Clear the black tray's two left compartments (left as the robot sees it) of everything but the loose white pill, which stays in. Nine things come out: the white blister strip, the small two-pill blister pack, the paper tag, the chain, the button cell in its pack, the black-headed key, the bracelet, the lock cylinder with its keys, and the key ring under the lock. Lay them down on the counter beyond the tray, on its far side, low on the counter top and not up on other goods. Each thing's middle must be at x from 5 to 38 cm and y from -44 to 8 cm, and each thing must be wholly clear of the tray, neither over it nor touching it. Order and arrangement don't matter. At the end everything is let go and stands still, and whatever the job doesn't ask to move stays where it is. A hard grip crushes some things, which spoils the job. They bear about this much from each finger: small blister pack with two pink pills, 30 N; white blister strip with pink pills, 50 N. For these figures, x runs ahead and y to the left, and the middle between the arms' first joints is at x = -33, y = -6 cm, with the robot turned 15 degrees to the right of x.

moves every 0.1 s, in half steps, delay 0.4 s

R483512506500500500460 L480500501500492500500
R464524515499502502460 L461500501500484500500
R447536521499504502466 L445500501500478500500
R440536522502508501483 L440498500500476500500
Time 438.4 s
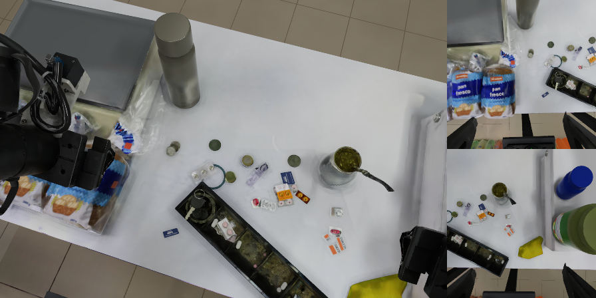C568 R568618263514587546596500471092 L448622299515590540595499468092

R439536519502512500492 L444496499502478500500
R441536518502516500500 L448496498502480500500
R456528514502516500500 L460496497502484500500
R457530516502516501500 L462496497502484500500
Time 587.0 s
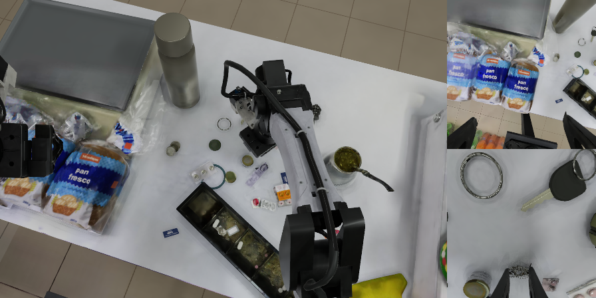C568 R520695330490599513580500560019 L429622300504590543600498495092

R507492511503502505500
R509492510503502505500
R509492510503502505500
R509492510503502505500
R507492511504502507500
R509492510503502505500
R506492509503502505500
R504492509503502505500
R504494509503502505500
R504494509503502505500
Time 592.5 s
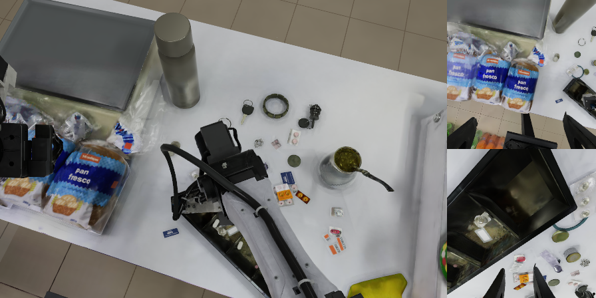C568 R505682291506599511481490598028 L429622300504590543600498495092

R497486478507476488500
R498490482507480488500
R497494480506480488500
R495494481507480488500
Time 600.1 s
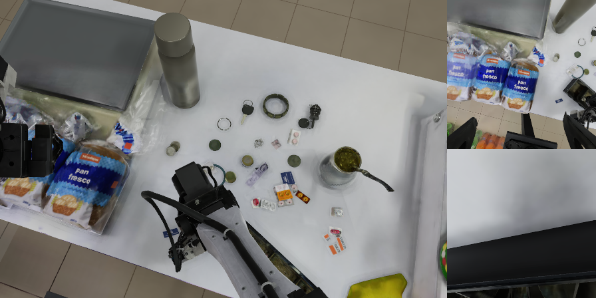C568 R504695281519598509451502587013 L429622300504590543600498495092

R504520493493502497500
R504520491491502498500
R504520491491502498500
R504520493493502497500
R504520493493502497500
R500496500500502502500
R497470507507502504500
R493450512512502507500
R490430519519502512500
R489418521522502513500
R488418519522502513500
R492430516519502512500
R493440512515502511500
R495446514511504510500
R497448515506508509500
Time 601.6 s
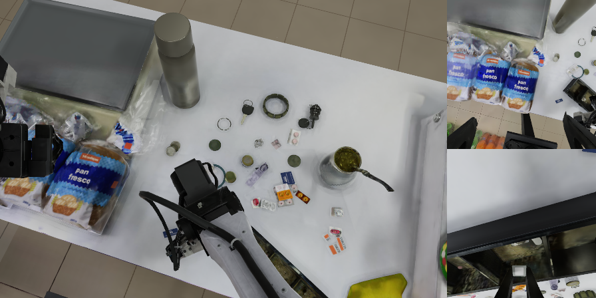C568 R503686283514597517451492587013 L429622300504590543600498495092

R500454527505518511500
R497458540506524515500
R503470547502534516500
R509484547496538517500
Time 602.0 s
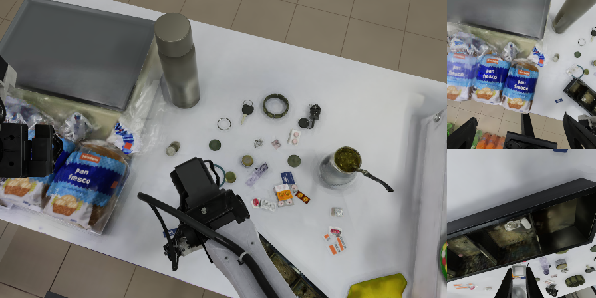C568 R503681283513597520451489586013 L429622300504590543600498495092

R509496549492544520500
R508498550493548522500
R506498554494550526500
R507498556494552526500
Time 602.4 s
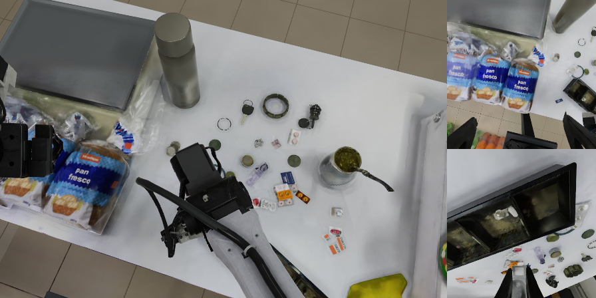C568 R504677290512597519464486592013 L429622300504590543600498495092

R507498556494554526500
R507498556494554528500
R505498556496554528500
R507496556496556528500
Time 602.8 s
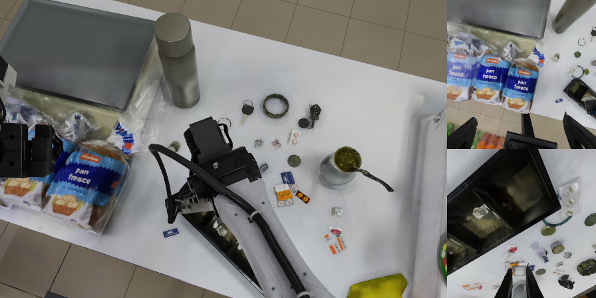C568 R506677296508599514484487598013 L429622300504590543600498495092

R507498556499556529500
R507498556499556529500
R509498555499556529500
R507498556499554529500
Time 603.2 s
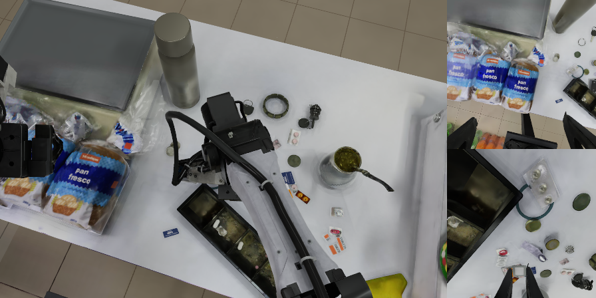C568 R507678304502599511509489599013 L429622300504590543600498495092

R509498555501554529500
R509498555501554529500
R511500557501556529500
R510504559501556531500
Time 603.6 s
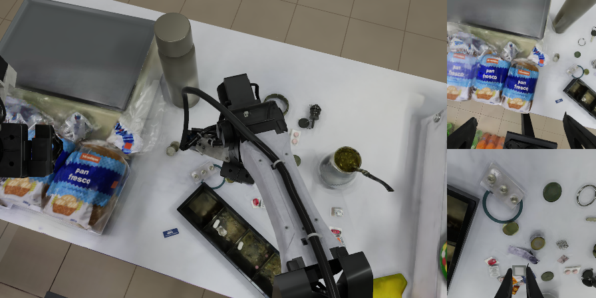C568 R509679314494599512538491592013 L429622300504590543600498495092

R509514566503556530500
R509520572505552530500
R505516556504540524500
R501522541500526518500
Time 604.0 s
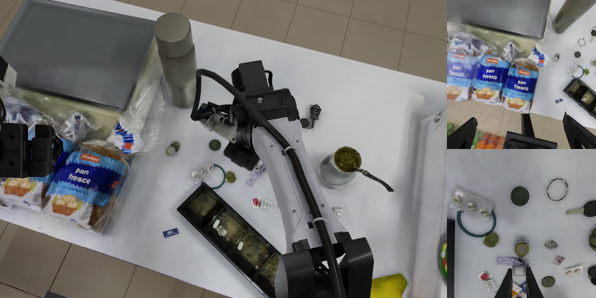C568 R511681322488598516560495580013 L429622300504590543600498495092

R500524533501516514500
R499524531503512512500
R502524526502510510500
R502518524502508508500
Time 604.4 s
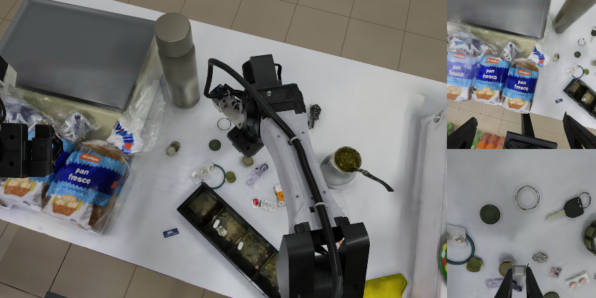C568 R512686329484597519573499568013 L429622300504590543600498495092

R503512522502506508500
R501510522502506508500
R502508524502506508500
R502510524502506510500
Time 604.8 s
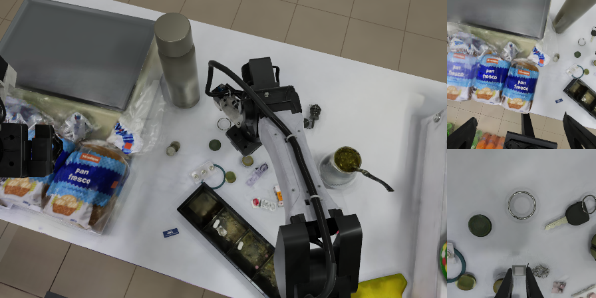C568 R511690330484597519574499567013 L429622300504590543600498495092

R503510520502506508500
R504506516502506508500
R504498518504506507500
R504494518504506507500
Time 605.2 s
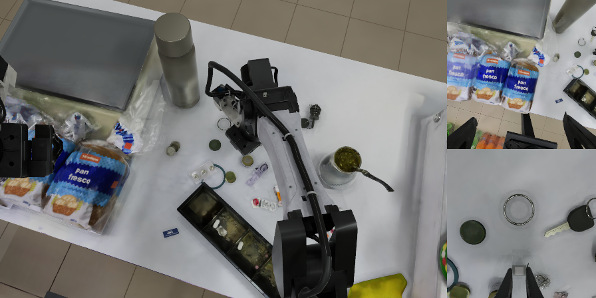C568 R511693332484597519575500567013 L429622300504590543600498495092

R504494516502506508500
R504494516502506508500
R503496514502506508500
R505498511502506508500
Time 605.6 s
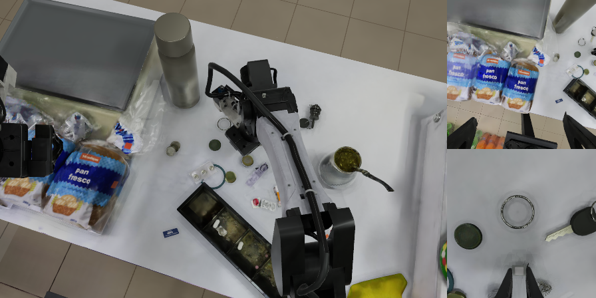C568 R511694332484597518575500566013 L429622300504590543600498495092

R504498509502504508500
R504498509502504508500
R504498507500504508500
R506500507500504508500
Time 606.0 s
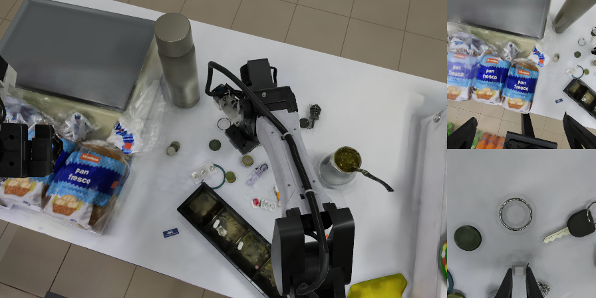C568 R511694333484597519575499566013 L429622300504590543600498495092

R506498507500504508500
R506498507500504508500
R506498507499504506500
R506500507499504506500
R506498507499504506500
R506498507499504506500
R506498507500504508500
R506500507499504506500
R506500507499504506500
R506498507499504506500
R506498507499504506500
R506498507499504506500
R506498507499504506500
R506498507500504508500
R506500507499504506517
R505498505501504506517
R501498506501504504510
hold
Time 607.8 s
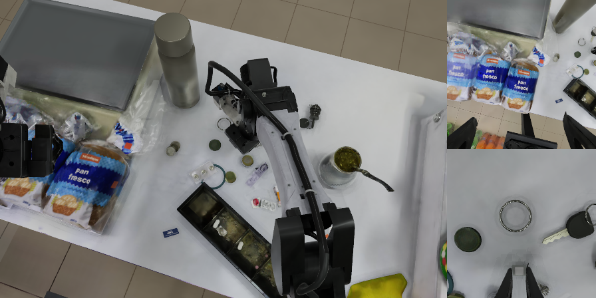C568 R511694333483597520575500566013 L429622300504590543600498495092

hold
R501500504
hold
hold
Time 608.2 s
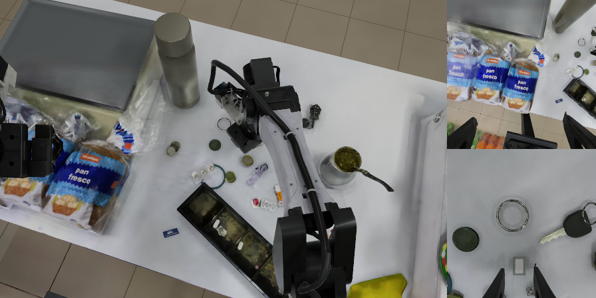C568 R511694333482596520576501566029 L429622300504590543600498495092

R501484506503502503500
R500470508507502503500
R502448508509502504500
R502426508511500504500
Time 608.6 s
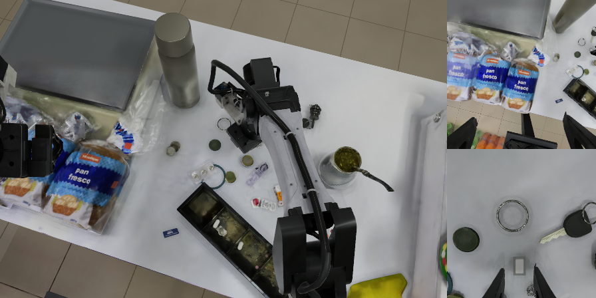C568 R511694333482596520576501565029 L429622300504590543600498495092

R503410487506500501500
R503394469504500499500
R502400448505498497500
R501418432505498497500
R500448428503496493500
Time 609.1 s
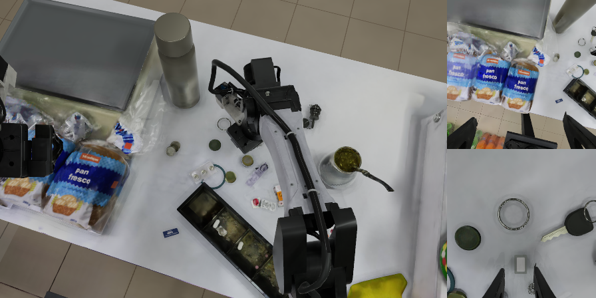C568 R511692332482597517576503565029 L429622300504590543600498495092

R497468425502496491500
R497480417502494489500
R493478409499494488500
R493472436504494491500
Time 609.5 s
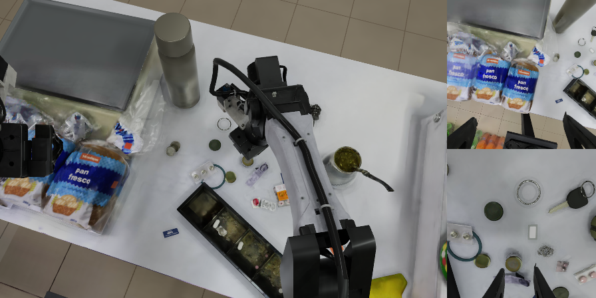C568 R513682321482597516576504565029 L429622300504590543600498495092

R492472440506496490500
R494478430504496489500
R492482412501494487500
R492480438506496490500
